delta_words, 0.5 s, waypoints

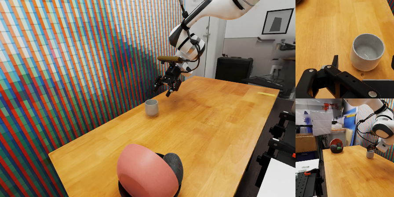R 39 312 683, -58 63 -51, -66 0 75, 87. Camera 424, -4 44 90, 100 8 0

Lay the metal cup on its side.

R left 7 down 19 away 22 tipaway 2 cw 1 tipright 2 close 1
